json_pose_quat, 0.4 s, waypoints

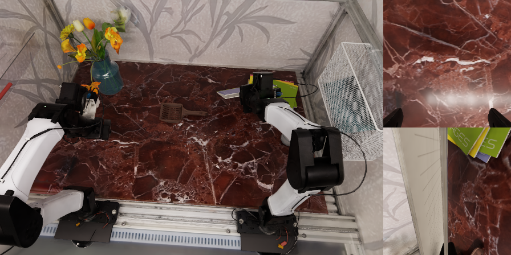R 452 -222 147, 75 18 -64, -61 -21 -77, 2. L 233 297 162, 37 -1 -93, 0 -100 1, 89. Camera -162 -43 860, 53 2 -85, 6 -100 2
{"right": {"position": [0.452, -0.222, 0.147], "rotation": [0.324, -0.728, 0.539, -0.274], "gripper": 0.002}, "left": {"position": [0.233, 0.297, 0.162], "rotation": [0.004, 0.982, 0.003, 0.188], "gripper": 0.089}}

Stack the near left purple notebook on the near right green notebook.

{"right": {"position": [0.495, -0.269, 0.157], "rotation": [0.328, -0.659, 0.595, -0.323], "gripper": 0.000}, "left": {"position": [0.233, 0.296, 0.162], "rotation": [0.003, 0.983, 0.002, 0.186], "gripper": 0.090}}
